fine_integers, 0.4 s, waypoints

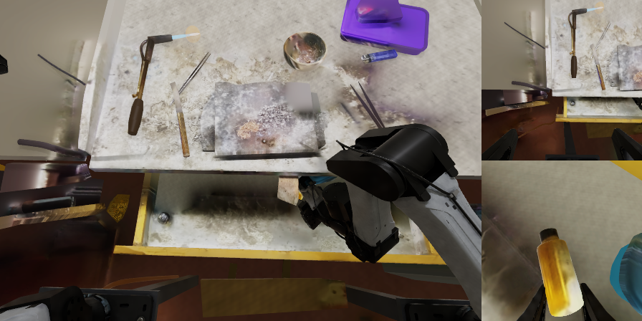R 270 -95 -210, 53 46 -71, 68 -73 3, 35. L 269 354 315, 46 0 -89, 1 -100 1, 95. Camera 94 54 514, 36 3 -93, 3 -100 -2
26979,-9514,-20999,-25036,-10103,-10401,3485,26875,35428,31490,30443,221,7473,9454

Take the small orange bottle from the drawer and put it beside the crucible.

27048,-9522,-20953,-25036,-10064,-10512,2974,26871,35425,31487,30442,218,7470,9460
